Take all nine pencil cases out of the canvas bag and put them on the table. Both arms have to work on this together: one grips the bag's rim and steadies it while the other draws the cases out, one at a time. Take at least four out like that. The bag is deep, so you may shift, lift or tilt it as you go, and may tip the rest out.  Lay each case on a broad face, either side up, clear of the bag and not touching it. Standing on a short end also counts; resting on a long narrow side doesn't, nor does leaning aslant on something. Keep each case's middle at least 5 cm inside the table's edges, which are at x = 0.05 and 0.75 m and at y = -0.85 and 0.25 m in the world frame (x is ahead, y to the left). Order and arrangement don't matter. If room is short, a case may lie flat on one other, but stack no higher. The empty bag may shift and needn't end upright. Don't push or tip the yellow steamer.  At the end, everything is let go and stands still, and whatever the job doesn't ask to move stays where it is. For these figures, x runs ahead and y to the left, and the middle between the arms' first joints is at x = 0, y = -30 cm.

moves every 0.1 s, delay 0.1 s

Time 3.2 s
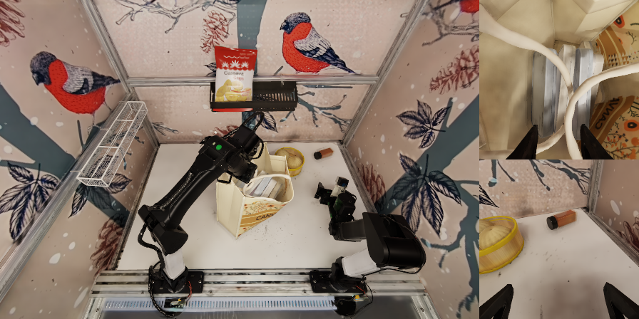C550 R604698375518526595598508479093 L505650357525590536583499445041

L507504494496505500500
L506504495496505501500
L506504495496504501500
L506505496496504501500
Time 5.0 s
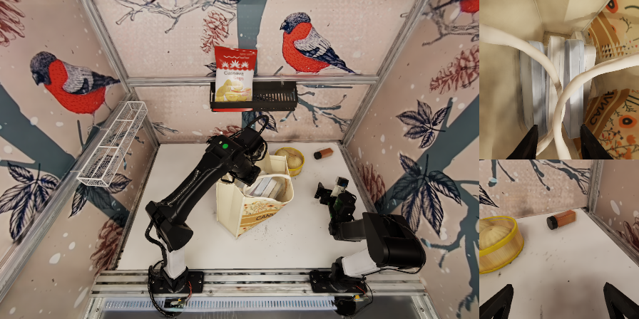C550 R604698375518526595598508479093 L508654355526592528580495440041

hold
hold
hold
hold
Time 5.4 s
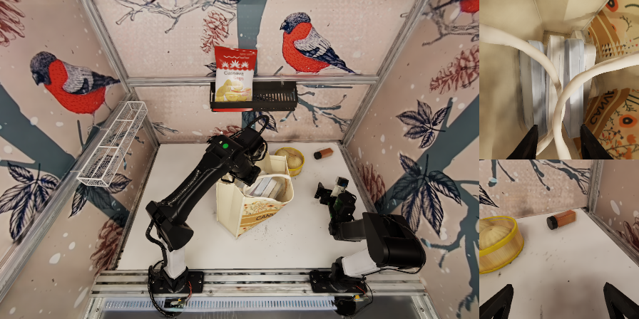C550 R604698375518526595598508479093 L508654355526593527580496440041

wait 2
L500504500497500502500
L500509500494500505500
L500516500493500506500
L498522498493500507500
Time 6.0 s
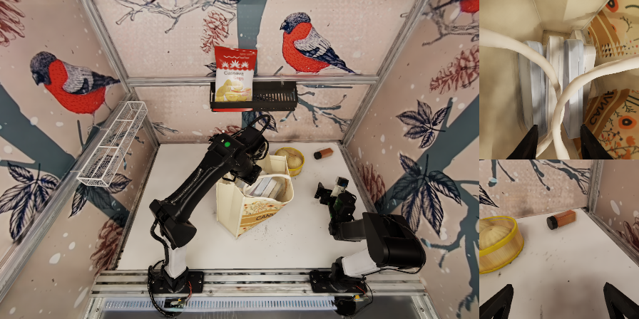C550 R604698375518526595598508479093 L509655355524594525580496440041

L495524496494500506495
L495525496495500505495
L497519498497500503494
L499507500500500500494
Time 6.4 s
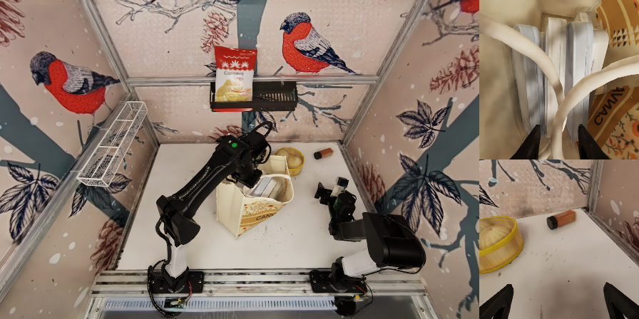C550 R604698375518526595598508479093 L508662354517597518580497440035

L500498502502500498495
L500497501
L499498500
L498498500
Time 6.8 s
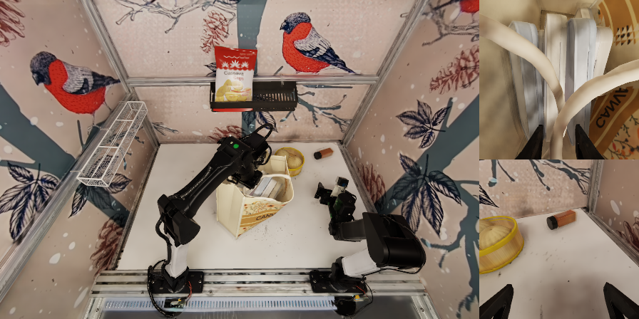C550 R604698375518526595598508479093 L509664355517597518580497439030

L498498499
L498498499501500499495
L498498499501500499495
L498498499501500499494
L497498499501499499494
